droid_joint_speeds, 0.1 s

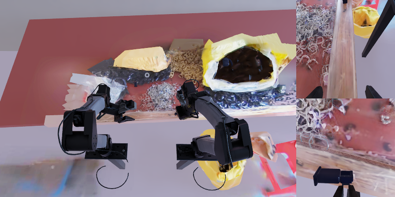R joints 14 71 37 -49 -4 -2, 185 -163 32, 9 11 -99, 30 -95 -8, 8. L joints 1 76 30 -40 52 86, 182 105 54, 5 -78 -62, -100 -6 0, 58. Camera -179 13 939, 46 1 -89, 1 -100 0

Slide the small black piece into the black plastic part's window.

[0.07, 0.07, 0.05, 0.04, 0.05, 0.04, 0.96, 0.00, 0.00, 0.00, 0.00, 0.00, 0.00, 0.37]
